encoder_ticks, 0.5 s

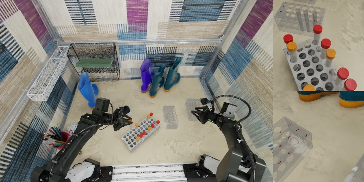R joints -28 66 39 -23 -51 -44, 305 -316 162, 71 49 -51, 58 -82 1, 35. L joints -20 63 53 -39 48 41, 218 94 225, 15 -84 -52, -98 -18 2, 20. Camera -107 58 887, 63 -1 -78, -3 -100 -1
1728,2802,2495,1782,1471,1546,35,1817,2770,2647,1603,2590,2513,20

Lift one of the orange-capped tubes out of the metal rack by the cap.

1840,2810,2665,1596,1437,1509,36,1815,2795,2745,1537,2588,2511,17
